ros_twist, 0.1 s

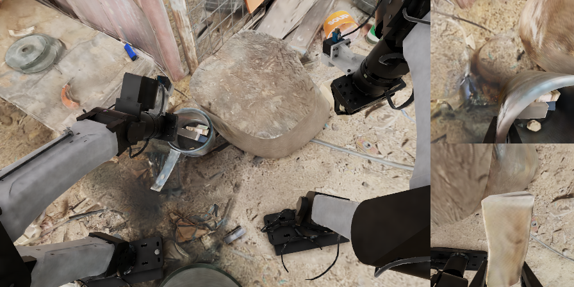R 200 -327 218, 8 -8 -99, 21 -97 10, 35. L 310 64 86, 44 -26 -86, -43 -90 5, 11. Camera -12 -33 643, 40 -2 -92, -18 -98 -5

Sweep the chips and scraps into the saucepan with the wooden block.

right_twist: {linear: {x: -0.037, y: -0.068, z: -0.051}, angular: {x: -0.03, y: 0.00, z: -0.10}}
right_gripper: {position: 0.028}
left_twist: {linear: {x: 0.000, y: 0.000, z: 0.000}, angular: {x: 0.00, y: 0.00, z: 0.00}}
left_gripper: {position: 0.000}
